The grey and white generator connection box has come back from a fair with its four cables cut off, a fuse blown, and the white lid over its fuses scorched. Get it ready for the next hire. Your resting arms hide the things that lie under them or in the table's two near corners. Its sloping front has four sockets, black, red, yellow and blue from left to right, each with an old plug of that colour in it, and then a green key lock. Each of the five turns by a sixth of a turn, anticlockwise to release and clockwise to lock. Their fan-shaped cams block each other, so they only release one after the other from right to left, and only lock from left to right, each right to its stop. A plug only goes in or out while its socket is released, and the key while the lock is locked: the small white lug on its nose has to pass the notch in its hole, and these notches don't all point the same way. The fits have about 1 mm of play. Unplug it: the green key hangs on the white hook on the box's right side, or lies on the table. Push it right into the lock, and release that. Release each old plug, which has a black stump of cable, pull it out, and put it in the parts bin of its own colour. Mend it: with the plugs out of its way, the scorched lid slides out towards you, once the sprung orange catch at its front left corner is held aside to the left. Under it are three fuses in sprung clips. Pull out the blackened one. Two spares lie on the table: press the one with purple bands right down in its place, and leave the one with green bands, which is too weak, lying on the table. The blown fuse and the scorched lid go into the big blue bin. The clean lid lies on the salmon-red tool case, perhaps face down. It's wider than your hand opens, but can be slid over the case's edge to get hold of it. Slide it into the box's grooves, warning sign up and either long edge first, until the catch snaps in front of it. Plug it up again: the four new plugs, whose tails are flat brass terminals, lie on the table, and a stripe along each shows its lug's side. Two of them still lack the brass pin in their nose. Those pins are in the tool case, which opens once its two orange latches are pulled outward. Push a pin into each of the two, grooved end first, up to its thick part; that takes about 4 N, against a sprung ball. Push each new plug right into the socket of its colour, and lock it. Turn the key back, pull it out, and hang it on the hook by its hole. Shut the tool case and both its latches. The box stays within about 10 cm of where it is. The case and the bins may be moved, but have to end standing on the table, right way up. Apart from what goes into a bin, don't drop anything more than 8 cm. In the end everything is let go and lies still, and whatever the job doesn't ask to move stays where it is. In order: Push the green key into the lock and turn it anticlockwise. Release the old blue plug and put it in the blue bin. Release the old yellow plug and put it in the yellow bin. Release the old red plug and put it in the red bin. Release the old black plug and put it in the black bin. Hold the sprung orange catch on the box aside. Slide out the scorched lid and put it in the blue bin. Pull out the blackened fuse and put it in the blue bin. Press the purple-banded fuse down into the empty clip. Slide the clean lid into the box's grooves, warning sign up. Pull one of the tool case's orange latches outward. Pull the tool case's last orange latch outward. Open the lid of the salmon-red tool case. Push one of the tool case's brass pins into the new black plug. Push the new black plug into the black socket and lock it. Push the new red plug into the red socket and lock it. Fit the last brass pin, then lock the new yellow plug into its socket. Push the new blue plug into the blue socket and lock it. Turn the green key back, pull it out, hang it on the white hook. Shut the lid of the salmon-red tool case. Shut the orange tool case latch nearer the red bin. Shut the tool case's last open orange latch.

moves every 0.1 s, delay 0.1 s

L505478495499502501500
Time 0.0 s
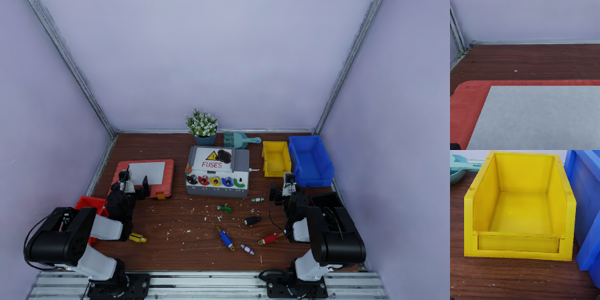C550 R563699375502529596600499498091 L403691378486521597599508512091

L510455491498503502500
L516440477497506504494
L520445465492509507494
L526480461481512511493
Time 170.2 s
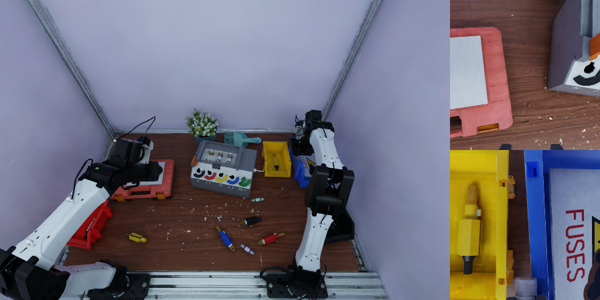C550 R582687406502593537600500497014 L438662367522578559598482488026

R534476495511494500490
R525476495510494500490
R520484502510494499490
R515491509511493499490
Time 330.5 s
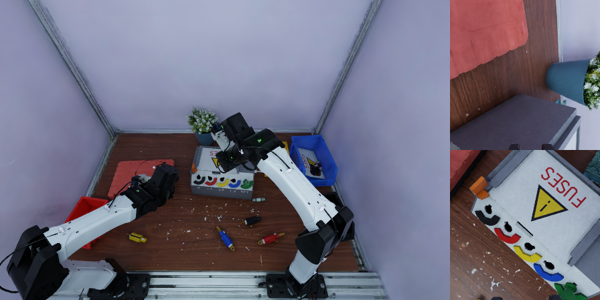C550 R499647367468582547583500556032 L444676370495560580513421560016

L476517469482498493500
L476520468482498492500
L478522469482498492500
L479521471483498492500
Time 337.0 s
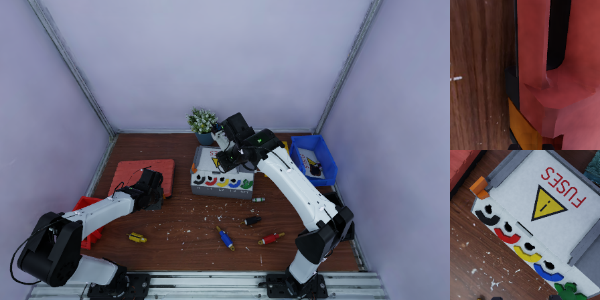C550 R499647367468582547583500556032 L429707364499586550497450586016

L501505502
L501507502
L502510502
L502512501
L502513500
L501511500
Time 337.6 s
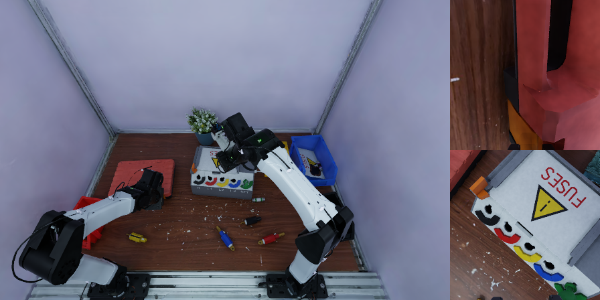C550 R499647367468582547583500556032 L429708364499586550497450586016

L501509500
L501507500
L501507499
L501507499
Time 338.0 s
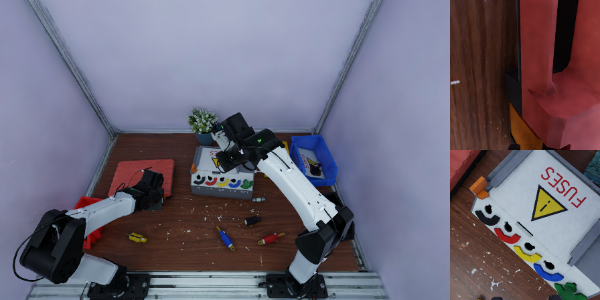C550 R499647367468582547583500556032 L429708364500586551497449586016

L501507499
L501507499
L501507498
L500507497
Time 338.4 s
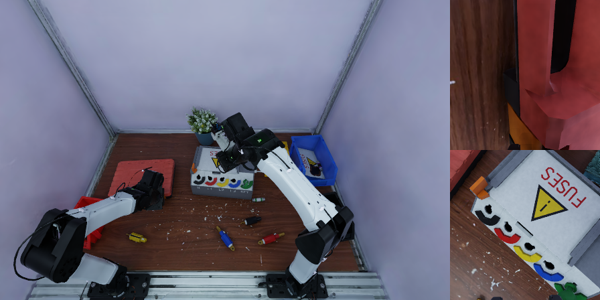C550 R499647367468582547583500556032 L429708365500586552497448586016

L500500500500500500500
L500500500
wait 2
L500500496498500500500
L499501493497500501500
L499501490495500501500
L498502487494500501500
L497503484493500501500
L498504481492500501500
L498505480492500501500
L498506477491501502500
L498506476491501502500
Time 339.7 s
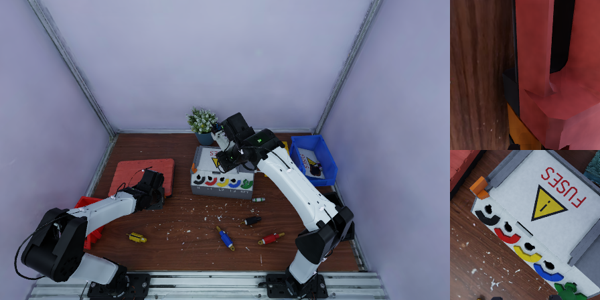C550 R499647367468582547583500556032 L429709366500585552497448585016

L498507474491500502500
L498508473491500501500
L497509473492500501500
L497509476492500501500
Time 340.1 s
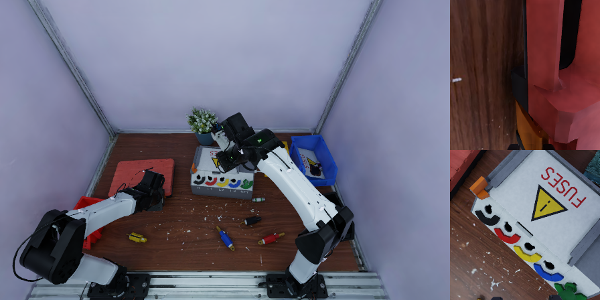C550 R499647367468582547583500556032 L429708364499586551498449586017

L497509478492500501500
L497508481492500501500
L497508481492500501500
L497508481492500501500
L497508481492500501500
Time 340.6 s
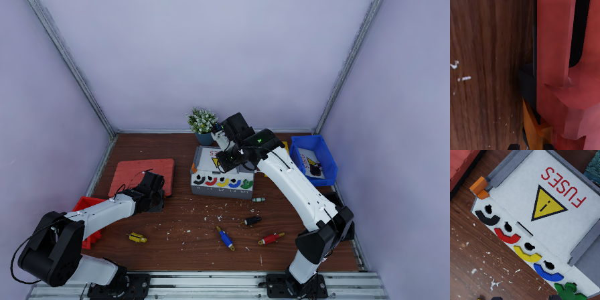C550 R499647367468582547583500556032 L429709363499586550498450586017

L496508482493499501500
L496506487495499501500
L497503494
L499497502
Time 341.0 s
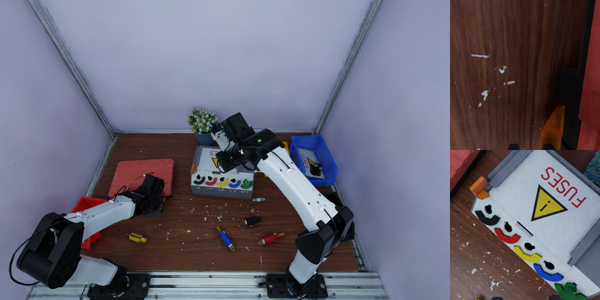C550 R499647367468582547583500556032 L428712356498591542499458591017

L501493508504499499500
L502492511505499499500
L502492511505500499500
L502492511505500499500
L502492510505500499500
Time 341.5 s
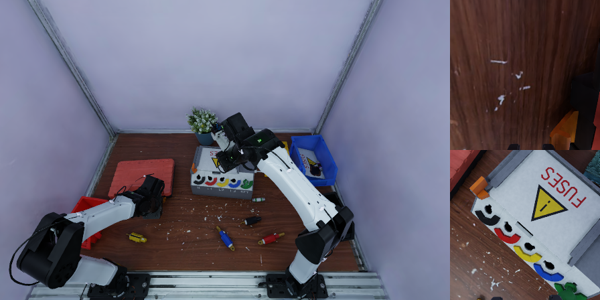C550 R499647367468582547583500556032 L428713355498591541499459591017

L502493508504500499500
L501494507503500500500
L501495505
L500496503
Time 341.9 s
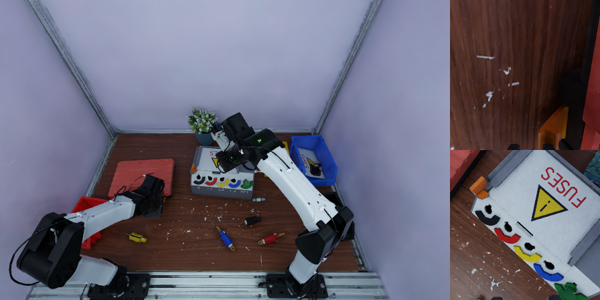C550 R499647367468582547583500556032 L428712357499590543498457590017

L499498501
hold
hold
hold
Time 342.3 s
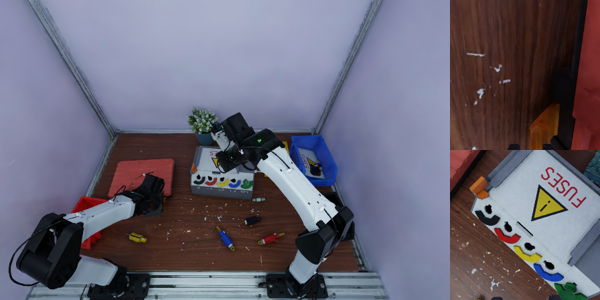C550 R499647367468582547583500556032 L429711357498590544498456590017

hold
L500479500
L501459500
L494447494500499499500
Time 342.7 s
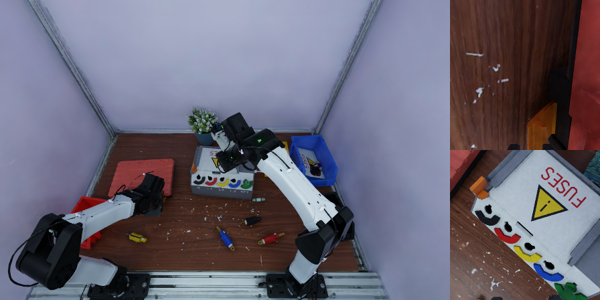C550 R499647367468582547583500556032 L429708358498589545498455589017

L485450483
L469478477494497501500
L458499481491497502500
L458512488491498501500
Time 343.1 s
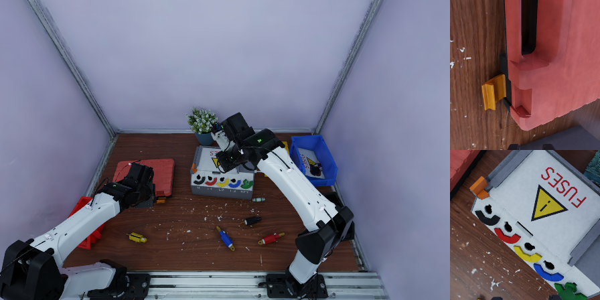C550 R499647367468582547583500556032 L424690359498586551493449586017

L462516493492500500500
L465517496495502499500
L468518497496503498500
L467518497498503498500
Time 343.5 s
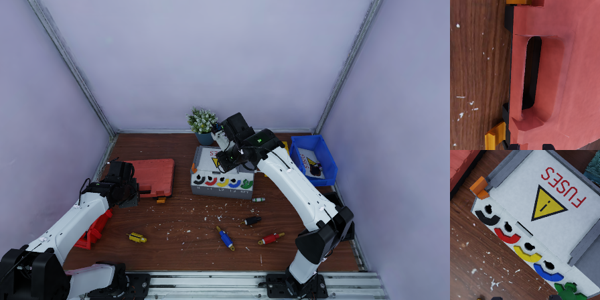C550 R499647367468582547583500556032 L408691358492588547487452587017

L469515498499503498500
L471515497500504498500
L483513498500505498500
L488513498500505499500
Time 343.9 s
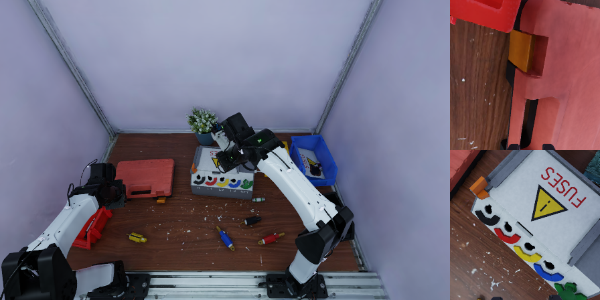C550 R499647367468582547583500556032 L395693358490588547483452586017

L490512497500505499500
L488512496500504498500
L489511496500503498500
L493510497500504498500
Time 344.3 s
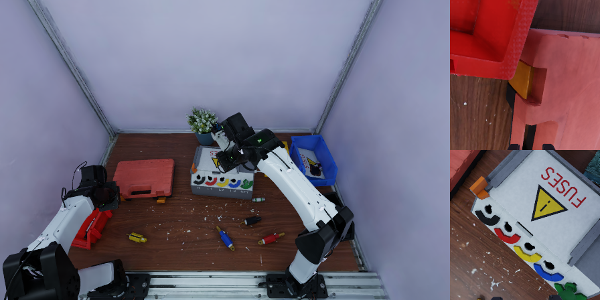C550 R499647367468582547583500556032 L389694357490587548484451586017

L497510498500504498500
L497511498500503498500
L497511498500503498500
L496511498500503498500
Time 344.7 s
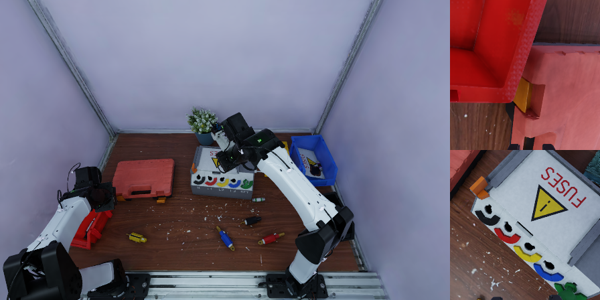C550 R499647367468582547583500556032 L386695357489587549484450585017

L497510498500503498500
L501510499500503498500
L504510499499503497500
L505510499499503497500
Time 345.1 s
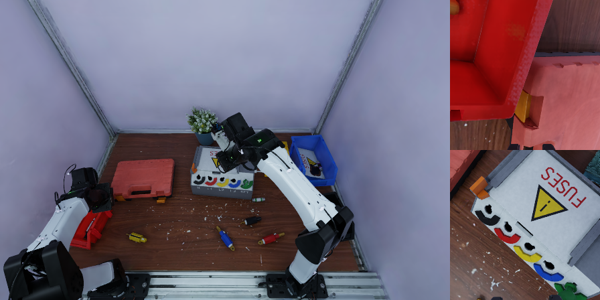C550 R499647367468582547583500556032 L383695356488586549484449585017

L505510499499503497500
L505510499499503497500
L504509499499502498500
L502506499
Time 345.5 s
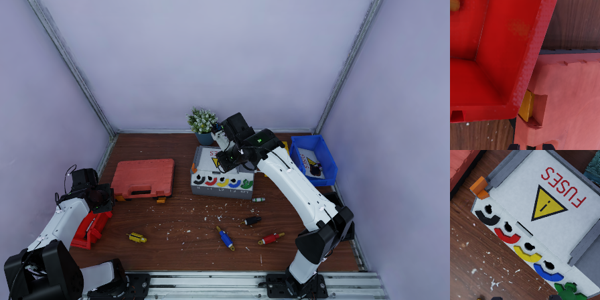C550 R499647367468582547583500556032 L384696356490586549484450585017

L501503500
hold
hold
hold
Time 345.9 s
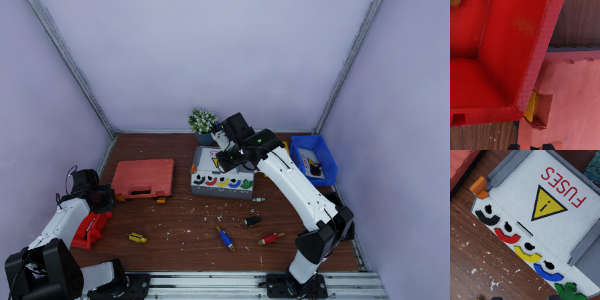C550 R499647367468582547583500556032 L385697356492587549485450585017

hold
L500504501
L500506502
L501508503
L501508504
L501507505
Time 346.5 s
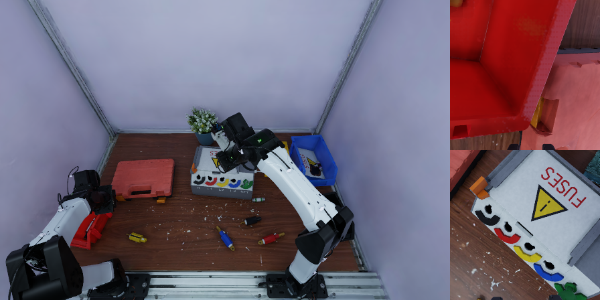C550 R499647367468582547583500556032 L385699356492587548485451586017

L500507506
L501506506
L501506506
L501505506
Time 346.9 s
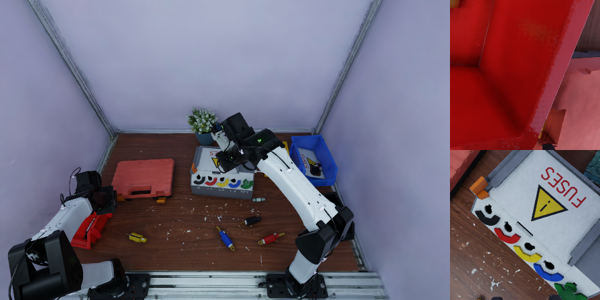C550 R499647367468582547583500556032 L385702357492587548485451586017

L500505506
L500506506
L500504505
L501504505
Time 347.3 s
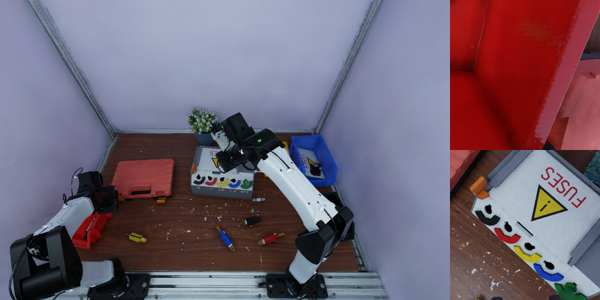C550 R499647367468582547583500556032 L385704359492587549485451586017

L500504506
L500504505
L500505504
L500505505
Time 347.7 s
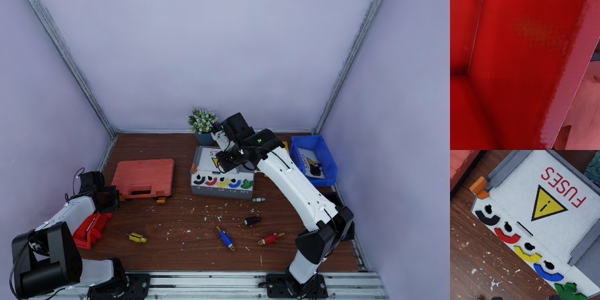C550 R499647367468582547583500556032 L385706360492587549486451586017

L500504504
L500505504
L500505505
L500504504
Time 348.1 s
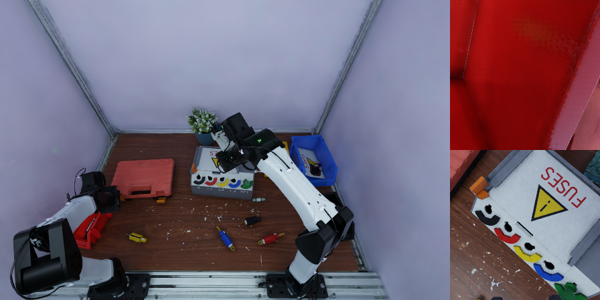C550 R499647367468582547583500556032 L385707361492587549486450586017

L500507502
L500509500
L500509499
L501509498499497500500
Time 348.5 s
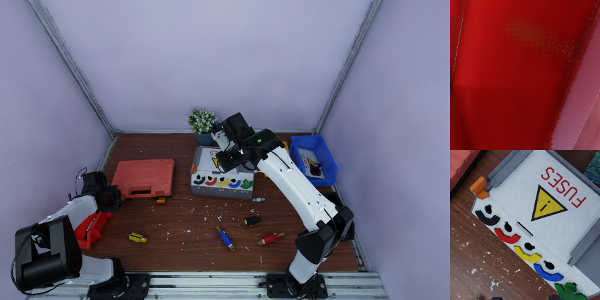C550 R499647367468582547583500556032 L384708362492586551486449585017

L501508497498497499500
L500500500500500500500
L500500500
hold
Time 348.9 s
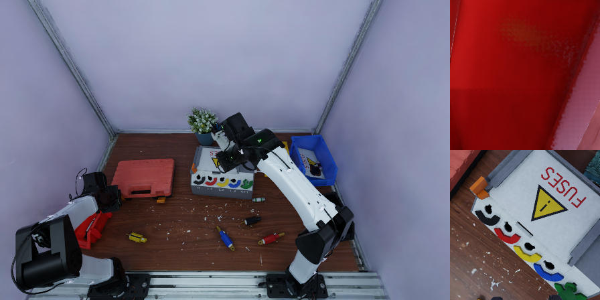C550 R499647367468582547583500556032 L384708363492585552486448584017

hold
L503501497498500499500
L504501494497499499500
L504502490495498499500
L505503486493497498500
L505504483493497498500
L505506480492497498500
L505507478491497498500
L505508477491497498500
L505509478492497498500
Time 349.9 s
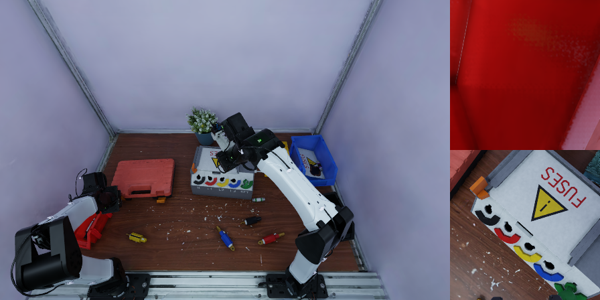C550 R499647367468582547583500556032 L385708362492586550485449585017

L505510477492498498500
L505511476492498498500
L505511476492498498500
L506511478492498498500
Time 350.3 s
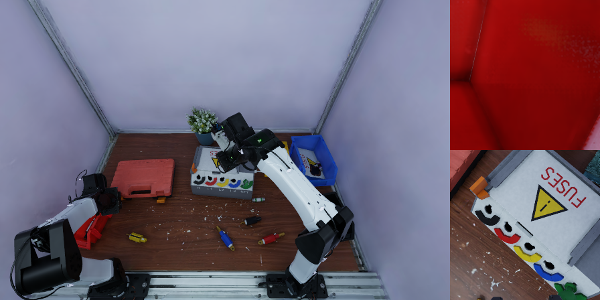C550 R499647367468582547583500556032 L385709360492587549485450585017

L506510481493498498500
L505509483493498498500
L504509484493498498500
L504508484493498498500
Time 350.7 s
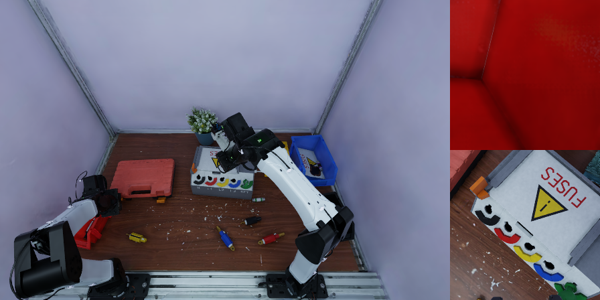C550 R499647367468582547583500556032 L385709358492587549485451586017

L504508486494498498500
L503506490496499498500
L501502496
L499497502
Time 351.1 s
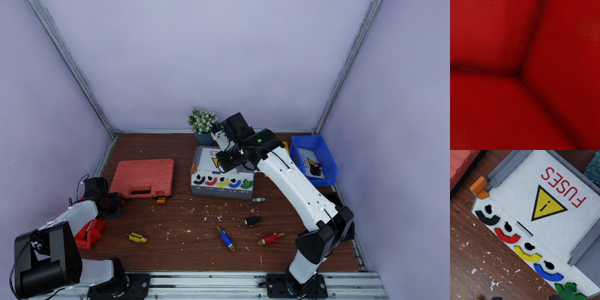C550 R499647367468582547583500556032 L387712354493590542483457589017

L498495506
L497494508504500502500
L497494508504500502500
L497494508504500502500
L496494507503500502500
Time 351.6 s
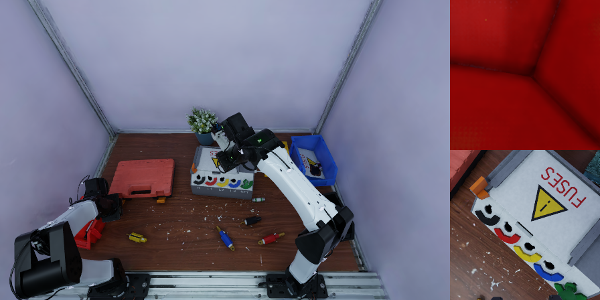C550 R499647367468582547583500556032 L387713353494591541482459589017

L497495506503500501500
L497496505
L498496504
L499497503
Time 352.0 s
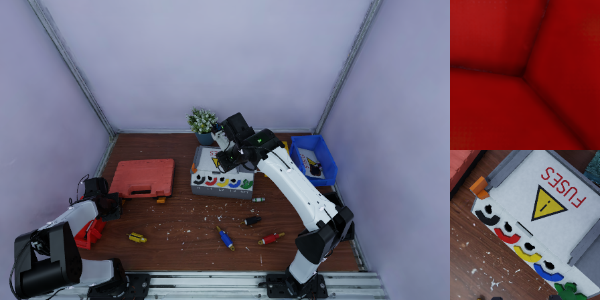C550 R499647367468582547583500556032 L386712354493590543483457589017

L499497502
L500498502
L500498502
hold
hold
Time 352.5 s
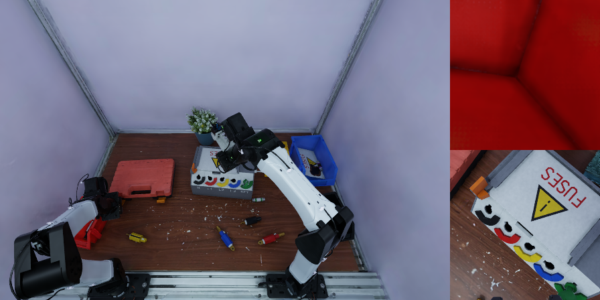C550 R499647367468582547583500556032 L386711354493590543483456588017

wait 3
R499481486502498499500 L502480501499503501500
R497462472503496498500 L503459503499505502500
R495453464505494498500 L504461503498509504505
R495458462505493496500 L506478497496513505505
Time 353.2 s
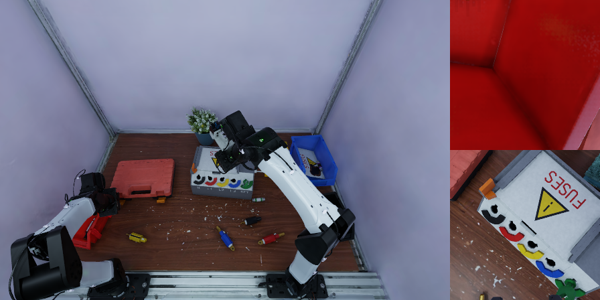C550 R498639363466580550581498559032 L385702357491588547485452587018

R499475464502494493500 L510503488490516505500
R503490475500497492500 L509512485489513504500
R494494479503495491500 L508507491491515505500
R485496480506492489500 L507504495492518507500
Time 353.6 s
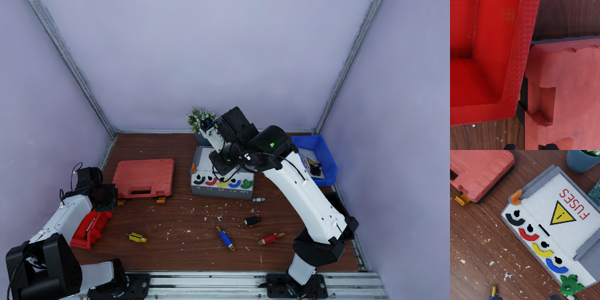C550 R494627353462577552576493565032 L387698357493589546497454589021

R480494482507491491500 L506502498493517507500
R474495486510489491495 L507503498493520508500
R471498490512488489495 L507504497492521509500
R476500495511491490500 L506506496493518508500
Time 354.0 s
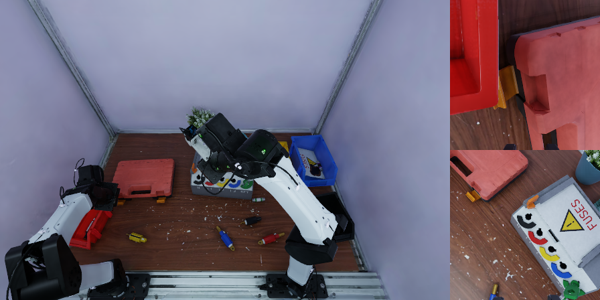C550 R486624346461575553567484573029 L388697358494589545514456589021

R471504497512489490500 L506505497493519508500
R469506499513488490500 L505504497493520509500
R473503502512490493500 L504504498493518508500
R464503499513489494500 L505503498493519508500
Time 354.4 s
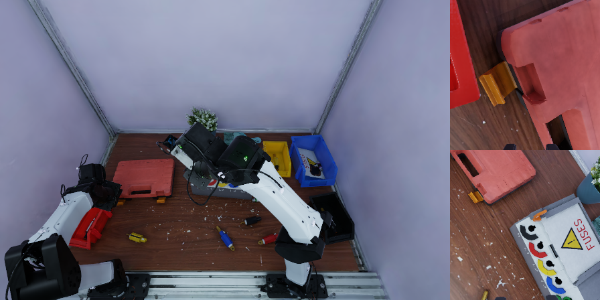C550 R476625343460573555555471578027 L390696358495590544532460586021

R461502498514488495500 L505504497492520509500
R462502497514489496500 L505505497493518508500
R459502494515488496495 L505505497493519508505
R459503493516488496495 L505505497493519508505
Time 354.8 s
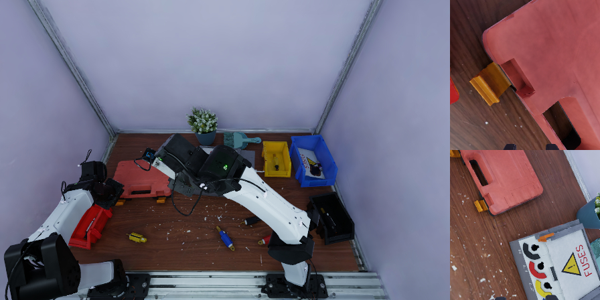C550 R466626341457570557542460581026 L392694359496591542549465580022

R461504492514489496500 L505504497493518508500
R458507490514489496500 L505504498493519508500
R457507488515489496500 L505504497493520509500
R460506488515489497500 L505504497493519508500
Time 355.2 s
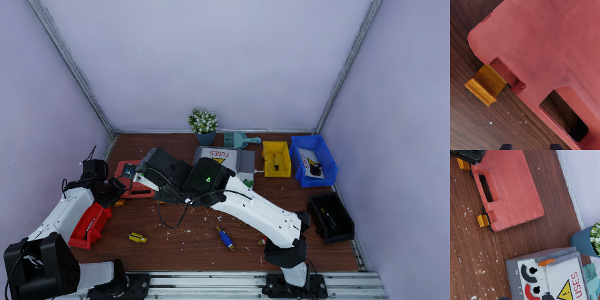C550 R454627336451564559530448580023 L393693359496591541564471571026

R460506484515489497495 L506504497493519508500
R460506483516489497495 L505504497493519508500
R461504482515489498500 L505504497494519508500
R461506479515489498500 L505504497494519508500
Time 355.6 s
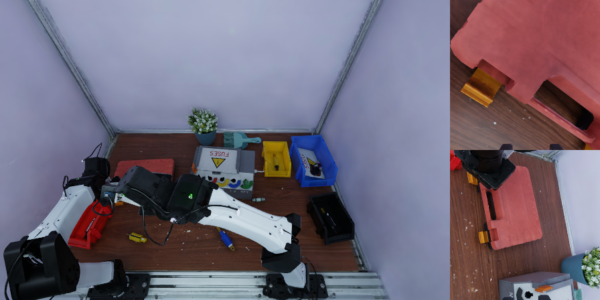C550 R443629329445558560517437576018 L395692359497592539577477560026

R461507477516489498500 L505504497494519508500
R463507477516490498500 L505503498494519508500
R463507474516490499495 L505503498494519508505
R473504484512494500495 L503505497494514506505
